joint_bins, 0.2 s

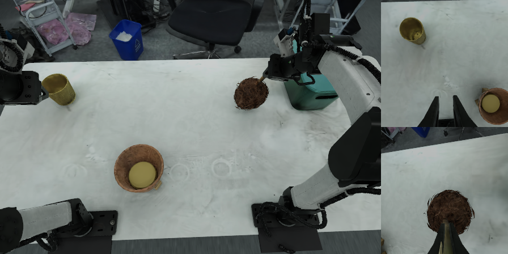R joints -4 96 85 -51 -19 2, 410 -282 186, 47 30 -83, 6 -95 -31, 7. L joints 11 77 97 -84 6 11, 274 343 295, 45 -3 -89, -3 -100 2, 19. Camera -59 -8 728, 46 -3 -89, -4 -100 1

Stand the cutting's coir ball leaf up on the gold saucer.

141 122 152 104 135 139 0 128 128 128 128 128 128 55
